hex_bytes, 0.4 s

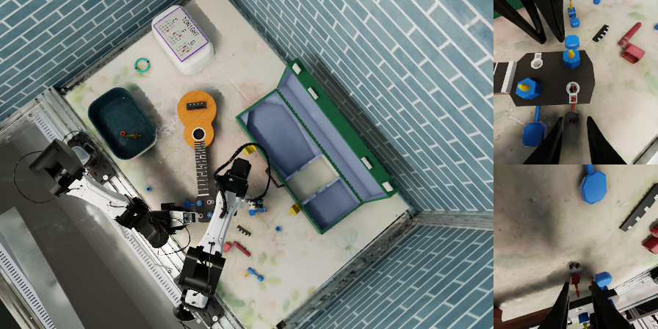R -73 1217 21, -19 97 -17, -9 -18 -98, 29. L -196 1237 -24, 67 74 5, 6 1 -100, 33. Camera 1269, 0 99 13, 100 0 0

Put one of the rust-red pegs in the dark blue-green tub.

7F87FE885800800800B267F27FF8528087F8806A2B
